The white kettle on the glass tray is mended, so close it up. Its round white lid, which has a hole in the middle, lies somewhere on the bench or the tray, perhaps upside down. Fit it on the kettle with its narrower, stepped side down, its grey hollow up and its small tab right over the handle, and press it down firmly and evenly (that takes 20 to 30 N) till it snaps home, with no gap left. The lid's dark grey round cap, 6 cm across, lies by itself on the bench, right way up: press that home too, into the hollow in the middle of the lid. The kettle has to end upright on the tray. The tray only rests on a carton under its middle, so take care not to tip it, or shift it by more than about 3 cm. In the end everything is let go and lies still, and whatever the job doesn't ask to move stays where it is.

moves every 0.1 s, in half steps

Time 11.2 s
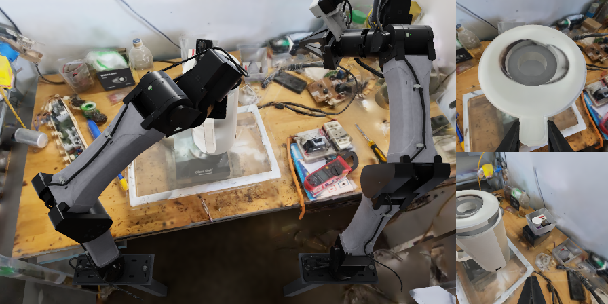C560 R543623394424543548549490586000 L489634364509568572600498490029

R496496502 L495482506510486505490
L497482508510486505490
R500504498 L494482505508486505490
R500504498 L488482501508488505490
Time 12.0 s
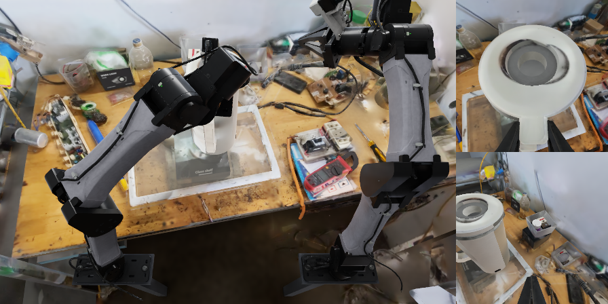C560 R543622394423542548548489587000 L491634365506568573600499493029

R502504498 L482482498508490505490
R500504498 L484484501508492503490
R500504498 L490490501506494503490
L496500502
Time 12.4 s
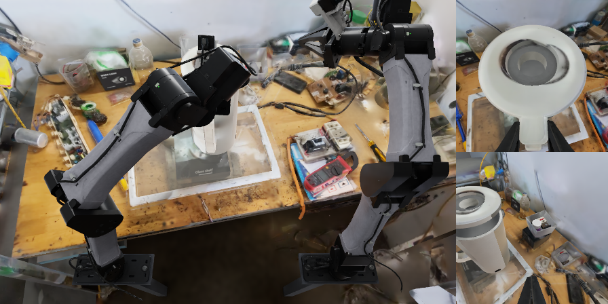C560 R543622394423542548548489587000 L489631365503565576600500496029

R500504498
hold
L502504500
L502504500
L502504500
L502504500
L502504500
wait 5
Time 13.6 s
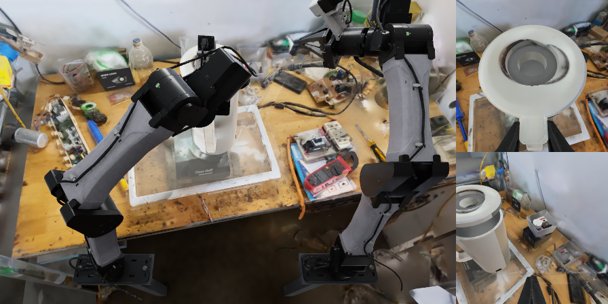C560 R542623394423543548548490587000 L489631365502565576600501497029

hold
hold
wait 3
L507504493
L509510485
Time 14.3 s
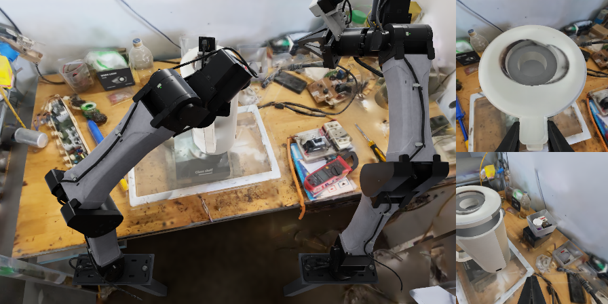C560 R542623394423543548548490587000 L490633364501566575600502496029

L509506485
L503496490
L496484496507496491490
L494486497507496491490
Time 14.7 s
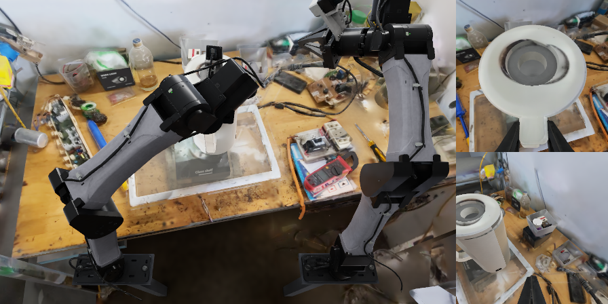C560 R543623394423543548548490587000 L491637363499567574600506496029

L494484495505498490490
L497484494505500488490
L499488494505500488490
L499488494503500488490
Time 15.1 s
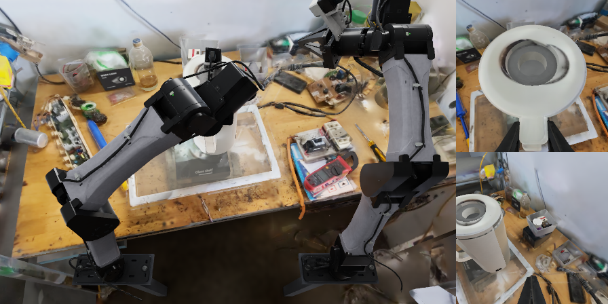C560 R543623394423543548548490587000 L490638364498566575600506497029

L501492492503502488490
L501496492503502490490
L501496492501502490490
L501492490499502492490
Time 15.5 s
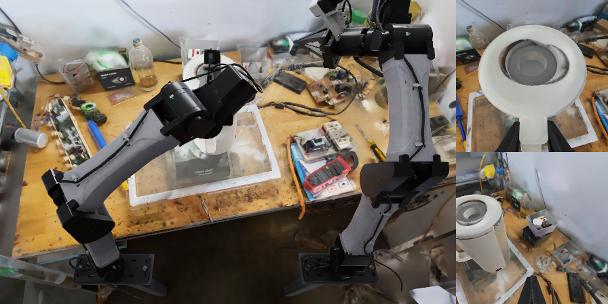C560 R543623394423543548548490587000 L490639364499565576600505498029

L501492488499502492490
L501492488499502492490
L501492488499502492490
L499492488499502492490
L501492490499502492490
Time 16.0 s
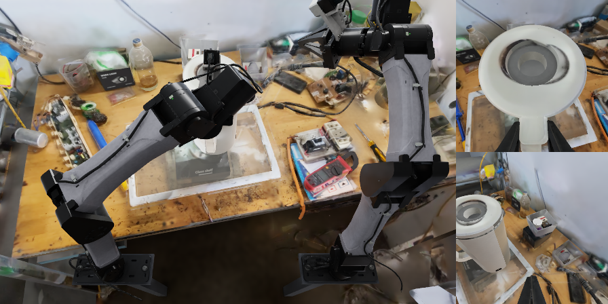C560 R543623394423543548548490587000 L490639364499565576600504498029

L501492490499502494490
L501492490
L501496494
hold
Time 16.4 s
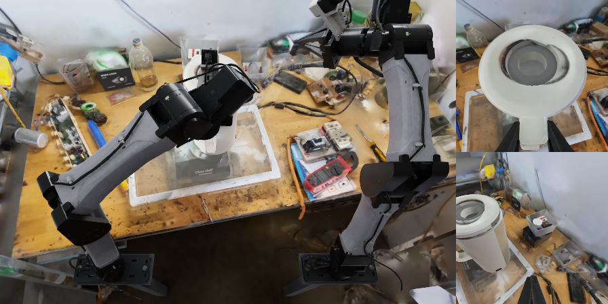C560 R543623394423543548548490587000 L490638363502565576600501497029

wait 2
L498500502
L495502506500504500490
L495504508
L495508512
L499512514
L501518512
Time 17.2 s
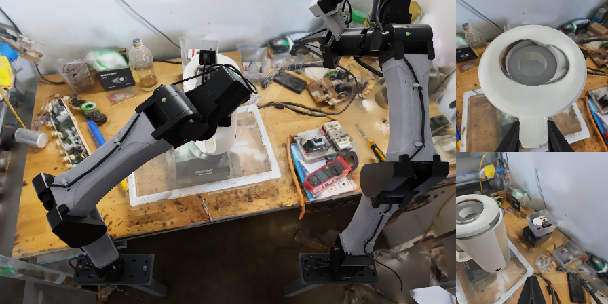C560 R543623394423543548548490587000 L490638362503565576600499496029

L501516510
L501514510
L501514510499502506490
L501514510499502506490
L501514512499502506490
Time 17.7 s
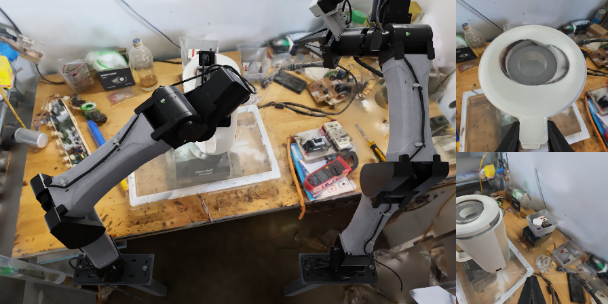C560 R543623394423543548548490587000 L490638363504564576600499497029

L499514512
L501512510
L502510504
L502508504
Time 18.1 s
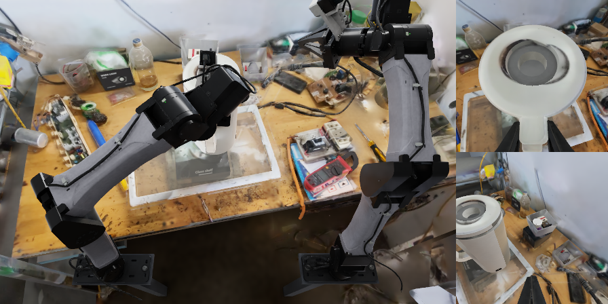C560 R543623394423543548548490587000 L490639364503564577600500496029

L502506502
L502506500
L502504500
L502504500
L500504502
L500504500
hold
L502504500
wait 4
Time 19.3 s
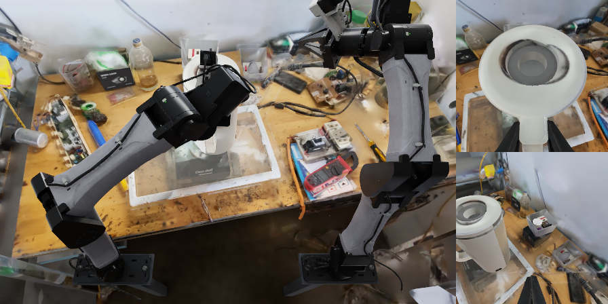C560 R543623394423543548548490587000 L490639364503565576600501496029

hold
hold
hold
L500500502500500500516
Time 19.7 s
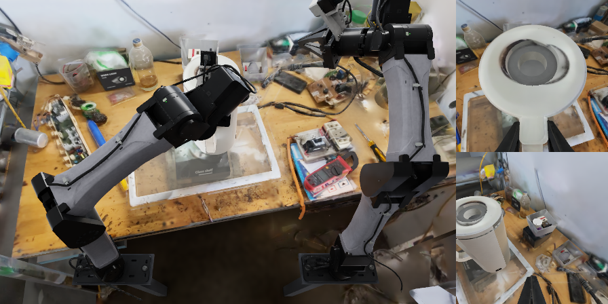C560 R543623394423543548548490587000 L490640364503565576600501495030

L498500502500500500516
L500500500500500500513
hold
L498496502
L496496502
L496486502
L496474502
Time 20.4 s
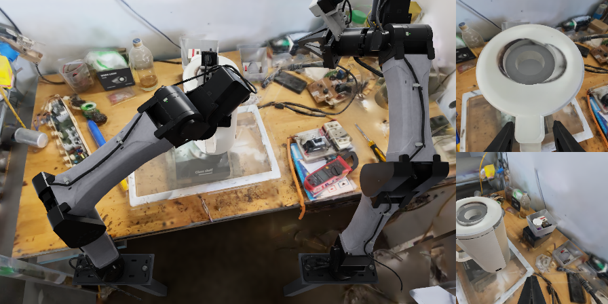C560 R543623394423543548548490587000 L491640364504566575600501495044

L496452502
L494432499
L488424503501512494500
L477426508497526492500
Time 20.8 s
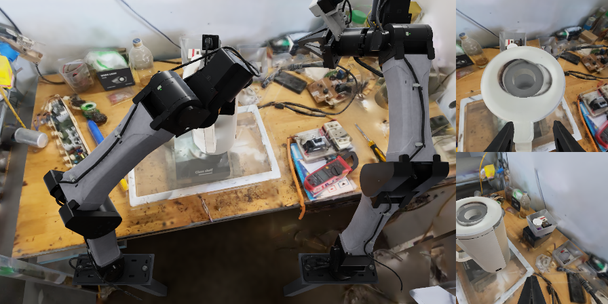C560 R543623394423543548548490587000 L492629365509563577600496492044

L469436513497540492500
L476436518501550490500
L489442513507558493500
L497424510515564487500
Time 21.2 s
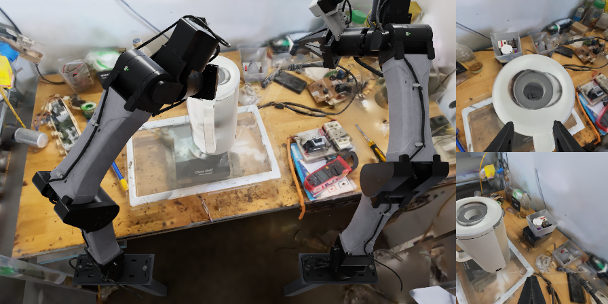C560 R543623394423543548548490587000 L486627371521568570597495476044

L499406506525566484460
L499396506534568483460
L504398504537568485478
L506402505541568488500
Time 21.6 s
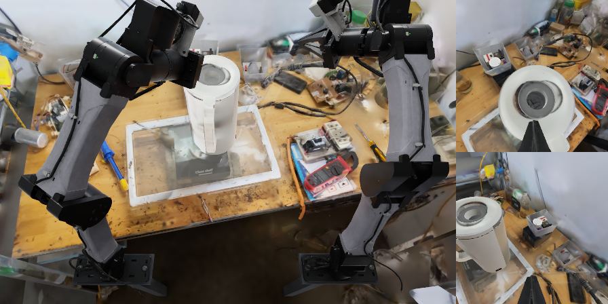C560 R543623394423543548548490587000 L483622376540565564587494451000

L508410505543568490500
L508414505545570490500
R478502494498494500500 L506426505545570490500
R457506486496488502500 L507438507543570492500
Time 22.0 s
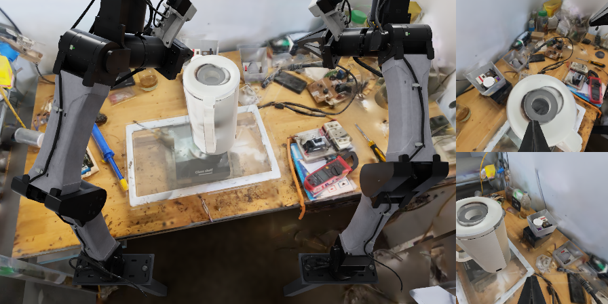C560 R541623394423543547547490588000 L480618379558558558571499429000

R432510478494482501500 L511458507539564493500
R420516475490478501500 L515474507533560493500
R418520475488478503500 L515484507529556492500
R447520487488486501500 L516482503523544492500
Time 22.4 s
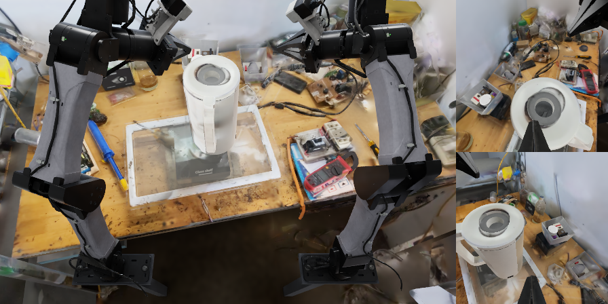C560 R528623388418543537537491593000 L479618381571553547552505415000

R444524493488486501500 L512494505519540490500
R436528494486484503500 L508498503515542487500
R424534491484480503500 L502504502513542487500
R438536497482484500500 L504506504509536489500
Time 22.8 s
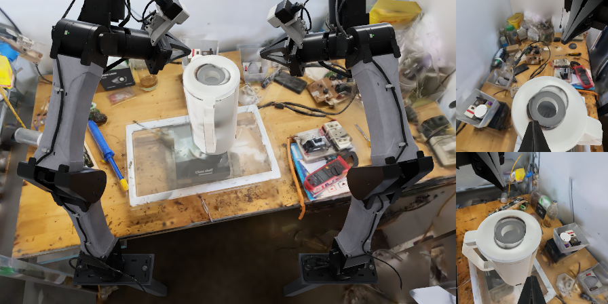C560 R518624384415544529528491596000 L479622384578550537539507408000

R450534502484486501500 L506510499505532488500
R458530500484488501500 L507504487501528488500
R458530498484488503500 L504502482499526486500
R458530498484490503500 L501506486497522488500
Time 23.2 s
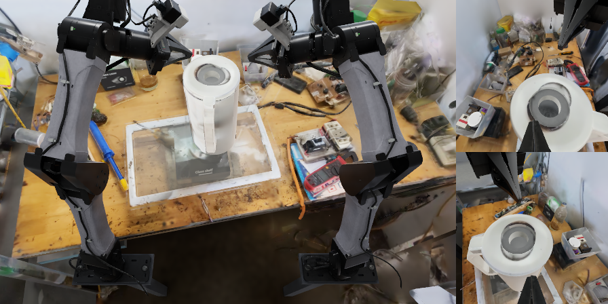C560 R512625383413545523522493597000 L479625385583548529530506405000

R466528501486490503500 L501510488495520490500
R470528503486492503500 L501510488495518490500
R471528506486492501500 L501508488495516490500
R473526506486494501500 L499502488495514490500
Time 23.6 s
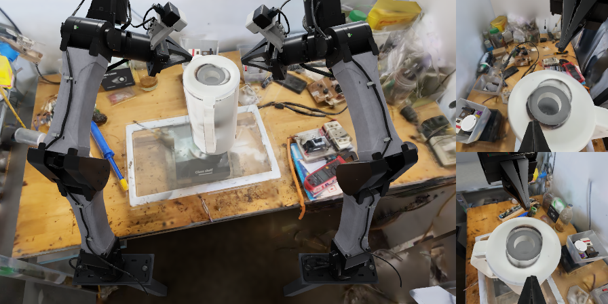C560 R508626382413545520519494598000 L479628386585547524525504403000

R471526506486492501500 L499504488495514490500
R474528504486494501500 L501508490493514491500
R479528506486494501500 L501502488495512492500
R485528507486496501500 L501492486497510492500
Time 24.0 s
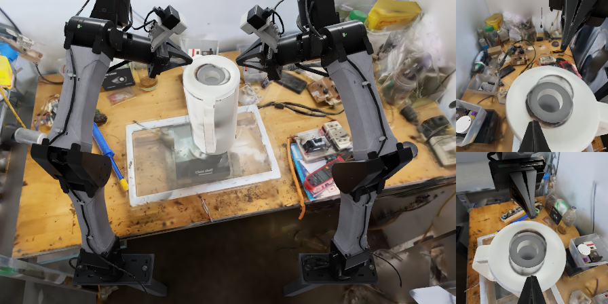C560 R506626381412545518517494598000 L479631386586547520523501403000

R491528509486498501500 L499484484499508492500
R491526509486498501500 L499480484499506490500
R491526511486498501500 L499482486499506490500
R491526509486498501500 L501486488499506492500
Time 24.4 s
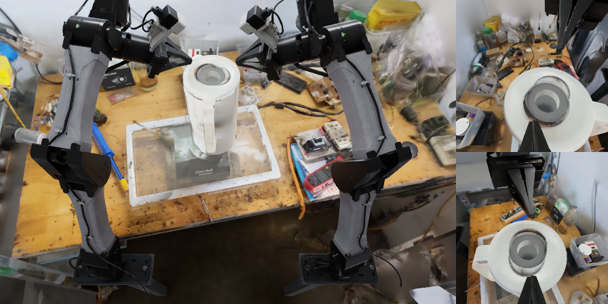C560 R505627381412545517517496599000 L479630385587545519521500402000

R493524509488498501500 L501490490500504496500
R496516504492498501500 L503494492
R498504500 L500494496
L500496498
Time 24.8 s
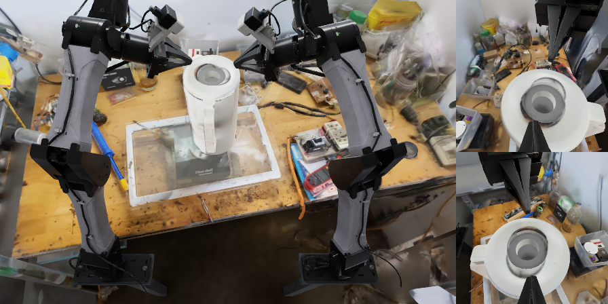C560 R505629382412545514516500599000 L479630385588544517519499402000

L500496498
hold
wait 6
R504514498500500498500 L492510497
R506528497498500496500 L490526497500500504500
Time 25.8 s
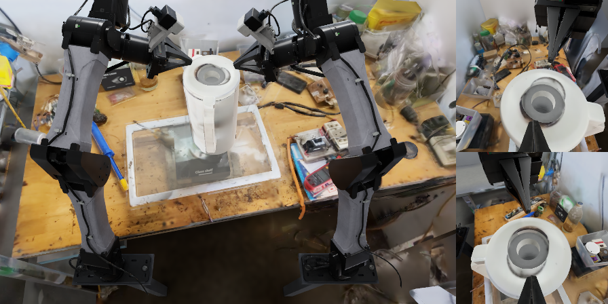C560 R504632382412546512515503599000 L479631384588544516519498402000

R508536495501500494500 L486538495
R507516491510500497500 L484538499505498506500
R513504491513502493500 L482534504503496508500
R518520496505506488500 L481532510501494512500
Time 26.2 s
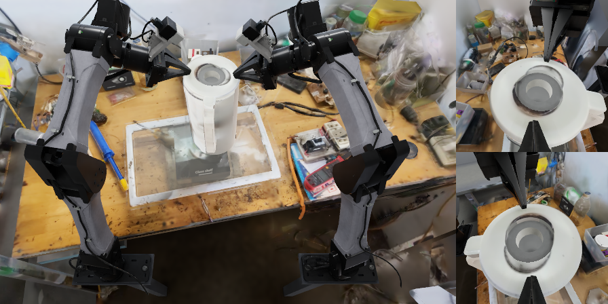C560 R505637381412547510515507599000 L478636382588546514518496402000

R520540502498508482500 L479552514492492517500
R520556504492510477500 L475568516484490521500
R520570504486510473500 L472580518480486524500
R516572505486510473500 L478582518480486524500
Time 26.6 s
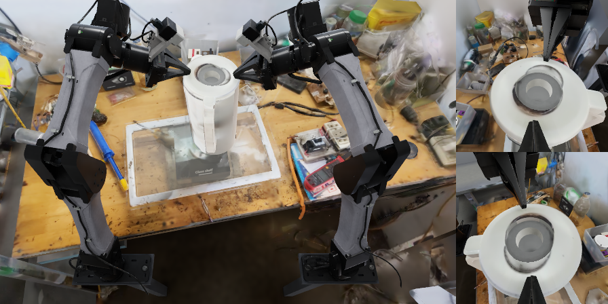C560 R505637381412547510515506599000 L478636382588546514518497402000

R516584505483512470500 L480594520476486526500
R516594505481512468500 L480602520471484530500
R513602507479512466500 L482610521471484532500
R513610507477512464500 L482618523469484533500
R513616507475514462500 L482626525467482535500
R513624507471514459500 L480634526465480537500
R513632507470514457500 L480640526462480539500
R511634507470514457500 L482642527462480539500
R509634507470514457500 L484642527462480539500
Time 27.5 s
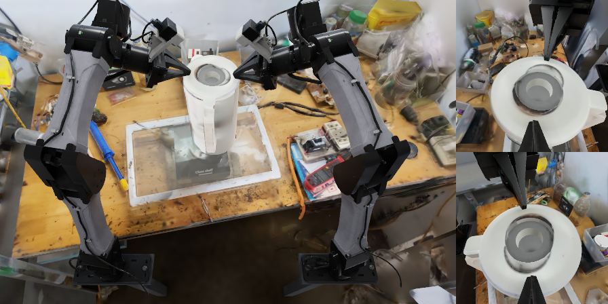C560 R504637381412547510515506599000 L477637383587547515519496402000

R507636507470514457500 L486644527464482539500
R507638507469514459500 L490638525465482537500
R505640506469514459500 L490640525465484537500
R505638506469514459500 L492642525465484537500
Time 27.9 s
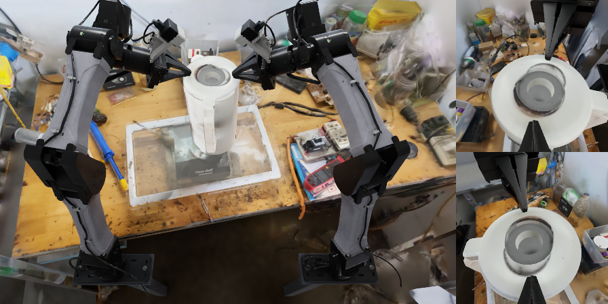C560 R504637382412547511515505599000 L478637383587547515519496402000

R507638507469514459500 L492644525465484537500
R507640507470514457500 L494644526465484535500
R508640505468514457500 L494646524463484535500
R508642505468514457500 L494644524463484537500
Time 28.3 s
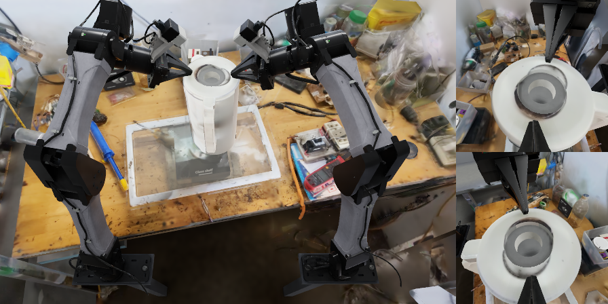C560 R503637382412547511515505599000 L478637383587547516519498402000

R508642505468514457500 L494646524463484537500
R506644505468514457500 L494650522461484537500
R506644505467514459500 L494650522461484537500
R506646505467514459500 L494650522461484537500
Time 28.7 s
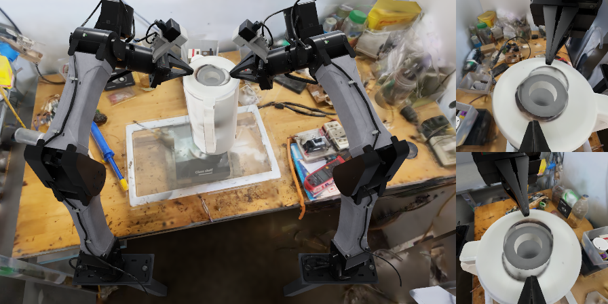C560 R502637382412546512516504599000 L479637384587546517519499402000

R506646505466514457500 L494650520461484537500
R506648505466514457500 L494652520459482537500
R506650505466514457500 L494654520459482537500
R506652505466514457500 L494654520457482536500
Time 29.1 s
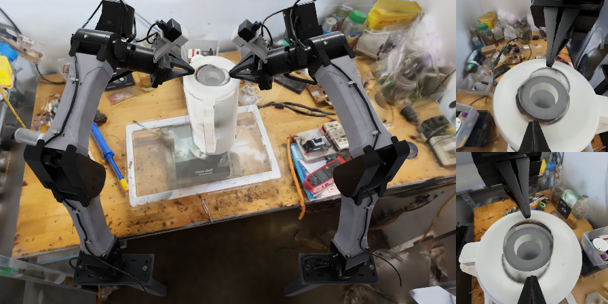C560 R502637382412546512516504599000 L480637384587546517519500402000

R500500500500500500500 L500500500500500500500
R500500500 L500500500
R500508500 L500508500
R502512500 L502512500
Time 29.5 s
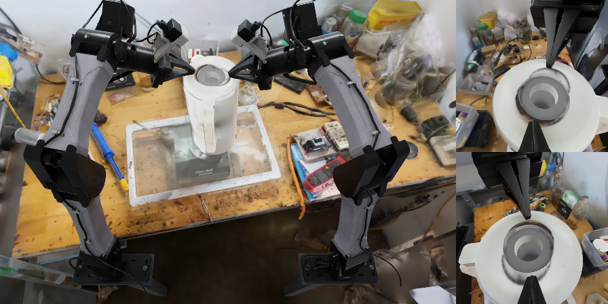C560 R502637382412546512516504599000 L480637384587546517520500402000

R502512500 L502512500
R502512500 L502512502
R508500499496502496500 L482488500496496502500
R516486499494502495500 L464464501498494502500
R516484497 L464460503
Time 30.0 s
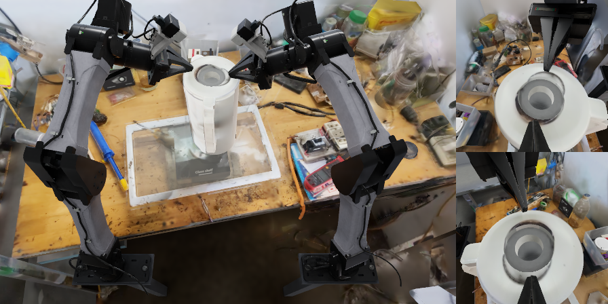C560 R502637382413547511516506599000 L478632383587546519520502402000

R539484495496506496500 L441478509498488502500
R563490493494512495500 L427502512494482501500
R583488497496516496500 L416508515494478501500
R593496492499520494500 L410498514500476500500
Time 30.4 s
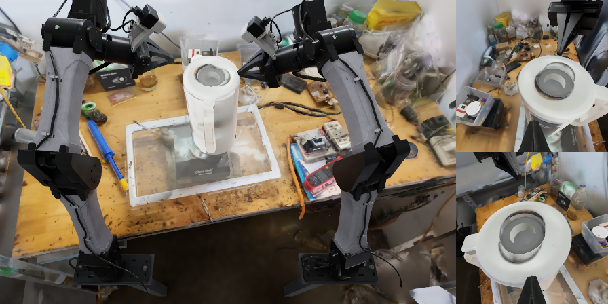C560 R509638383414550512522513597000 L466631387584547527530500405000

R598508484499522492500 L413480506508476501500
R596508482503522492500 L413470502512476501500
R565488486512514495500 L440470499514482501500
R565484494518516496500 L439474505516482503500
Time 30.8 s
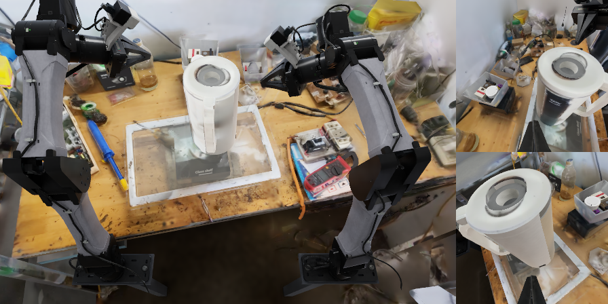C560 R522644381418554516533522592000 L454628388580546537541501409000

R571490496520518496500 L433478512516480503500
R587500498519522494500 L416474521520474504500
R568488504523518494500 L432478516518480504500
R566486504525518494540 L463480511516488503500
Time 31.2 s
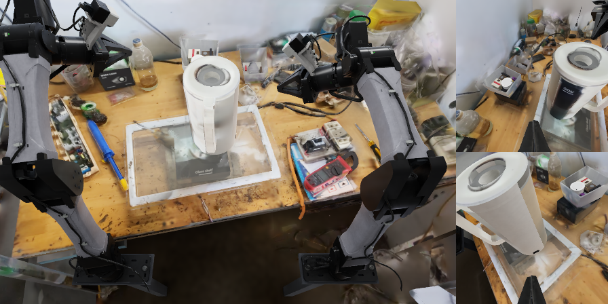C560 R533648381421556524543523587008 L443627389576545547551505414000

R568494502525520494540 L490482505514496503500
R582502499523524492540 L496484504512496503500
R568488504525520492540 L498486504510496503500
R568488506525520492540 L498484502510498503500
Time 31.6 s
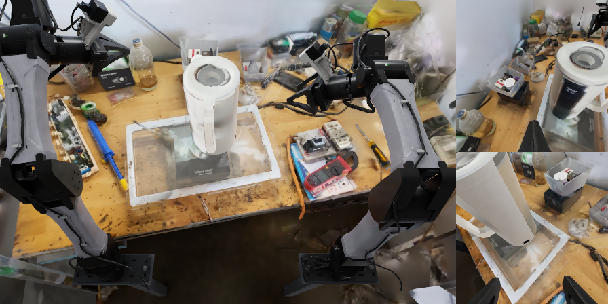C560 R544653380425557532552522582075 L442627390575545549551507414000

R570494504525520492525 L498486502508498503500
R586504501521524492509 L498490502
R570494506523520492500 L498494502
R566492506523518490500
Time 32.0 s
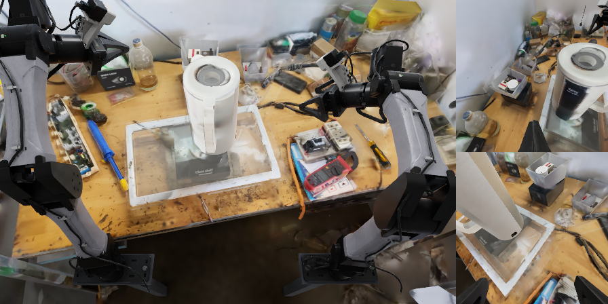C560 R555657380429558541562522576091 L442625390574544550551510415000

R568496504523520488500
R584504501523524488500
R568494502523520488500
R568494504523520486500
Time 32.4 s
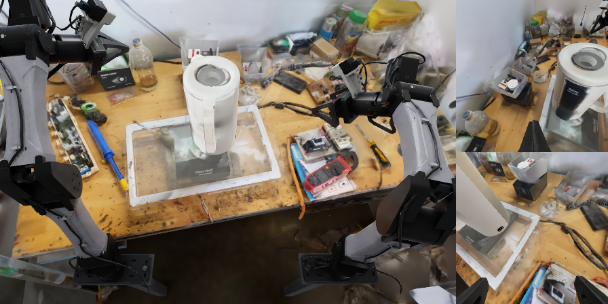C560 R565662380435559549570521568091 L442625390574544550552510415000

R570496504523520486500
R584504501521524486500
R570496504519520486500
R568496504519518484500
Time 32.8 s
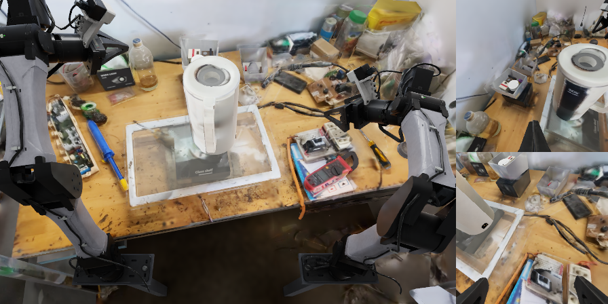C560 R576666380442559556578519560091 L442625390574544551552511415000

R572498504519520484500
R588508502518524483500
R570498502518520483500 L500504500
R568496504520518482500
